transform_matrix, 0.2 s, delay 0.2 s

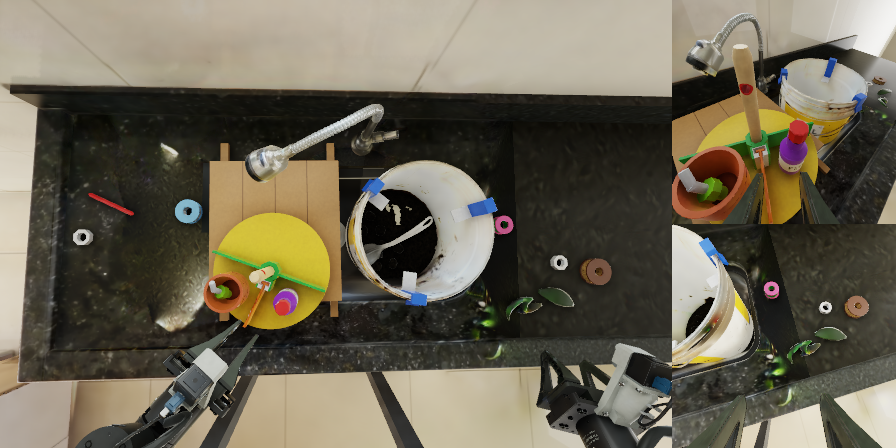R 286 -389 217, 58 -19 -79, -26 -97 4, 60. L 339 93 209, 69 -63 -35, -65 -75 7, 30. Camera 459 -10 692, 8 -7 -99, -1 -100 6
right matrix: 0.774 -0.255 0.580 0.286 -0.180 -0.966 -0.185 -0.389 0.607 0.039 -0.793 0.217; gripper: 0.060
left matrix: 0.304 -0.653 0.693 0.339 -0.179 -0.754 -0.632 0.093 0.936 0.068 -0.346 0.209; gripper: 0.030

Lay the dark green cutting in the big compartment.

right matrix: 0.684 -0.517 0.514 0.290 -0.387 -0.855 -0.345 -0.397 0.618 0.037 -0.785 0.174; gripper: 0.059
left matrix: 0.458 -0.495 0.739 0.329 -0.182 -0.865 -0.467 0.151 0.870 0.079 -0.486 0.219; gripper: 0.029
